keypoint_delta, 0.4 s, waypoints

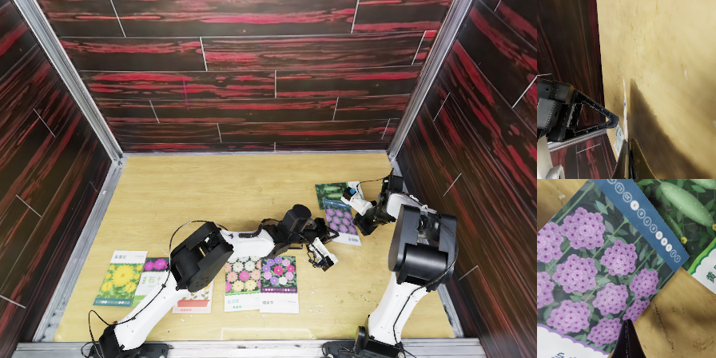R 284 846 501, -31 90 32, 73 1 68, 0. L 207 839 451, 90 38 19, -37 92 -9, 4. Camera 883, -1 77 63, 100 1 0

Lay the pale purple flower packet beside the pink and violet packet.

R547464482498495515508496517 L502492499503494499499503498
